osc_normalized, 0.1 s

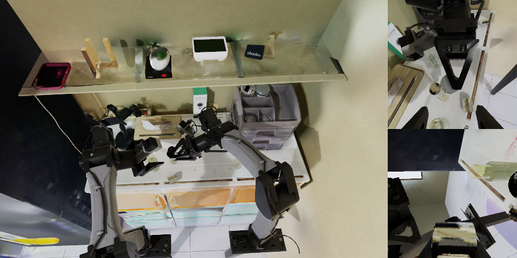R 271 86 177, -24 90 -36, 17 -33 -93, 37. L 252 141 226, 36 -76 -55, -93 -33 -15, 58. Camera -86 33 903, 55 -3 -84, -5 -100 0

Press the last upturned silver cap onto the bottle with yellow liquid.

[0.001, 0.003, 0.003, 0.005, -0.001, -0.002, 1.00, 0.000, 0.001, 0.003, 0.000, 0.000, 0.000, -0.26]
